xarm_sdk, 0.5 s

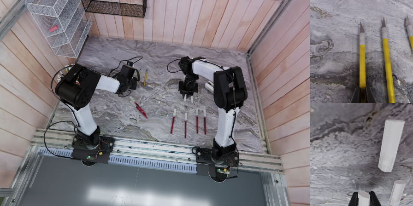R 314 -142 22, -14 0 -99, -1 -100 0, 11. L 384 186 19, 68 -3 -73, -5 -100 -1, 7. Camera -192 -1 850, 47 3 -88, 11 -99 2
right.set_servo_cartesian([313.8, -142.3, 22.4, 179.9, 7.8, -0.5])
right.set_gripper_position(102)
left.set_servo_cartesian([383.9, 186.2, 19.1, -179.0, -42.8, -3.6])
left.set_gripper_position(59)

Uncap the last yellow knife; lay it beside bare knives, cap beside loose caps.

right.set_servo_cartesian([310.6, -141.0, 5.7, 180.2, 8.4, -0.1])
right.set_gripper_position(0)
left.set_servo_cartesian([388.5, 191.7, 7.6, -178.5, -44.0, -1.5])
left.set_gripper_position(0)
